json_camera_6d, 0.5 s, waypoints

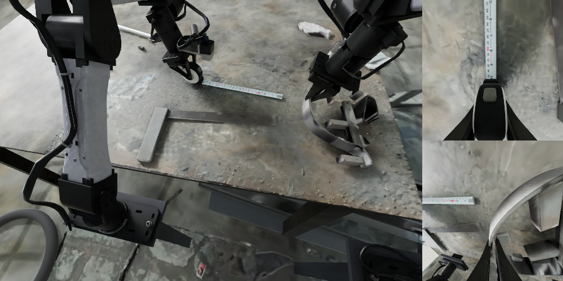R 245 -108 486, -17 42 89, 88 47 -6, 6. L -64 -219 633, 38 57 73, -36 82 -45, 35. Camera 457, -11 -52 -85
{"right": {"position": [0.245, -0.108, 0.486], "rotation": [0.443, -0.776, 0.448, 0.881, 0.471, -0.056], "gripper": 0.006}, "left": {"position": [-0.064, -0.219, 0.633], "rotation": [0.853, 0.090, -0.514, -0.360, 0.815, -0.453], "gripper": 0.035}}

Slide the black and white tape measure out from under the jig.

{"right": {"position": [0.256, -0.085, 0.505], "rotation": [0.445, -0.781, 0.439, 0.895, 0.399, -0.199], "gripper": 0.000}, "left": {"position": [-0.063, -0.213, 0.639], "rotation": [0.852, 0.089, -0.516, -0.358, 0.818, -0.451], "gripper": 0.000}}
